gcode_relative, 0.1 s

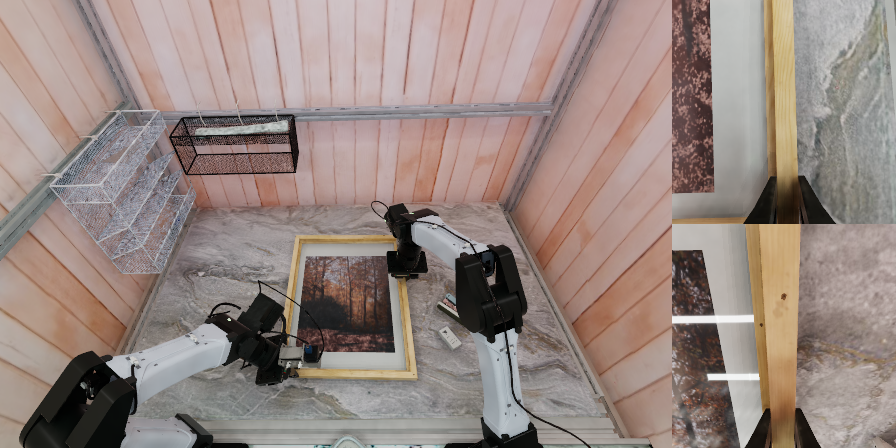R 425 -167 37, 8 -1 -100, -3 -100 1, 14. L 172 119 32, 0 -47 -88, -100 3 -2, 13. Camera -123 -7 828, 70 3 -72, 1 -100 -3

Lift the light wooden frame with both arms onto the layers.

T1 G91 G1 X-0.1 Y-0.7 Z-0.4 A-0.2 B0.4 C0.1 S26.3
T2 G91 G1 X0.5 Y-0.2 Z0.5 A0.0 B-0.1 C0.1 S26.3
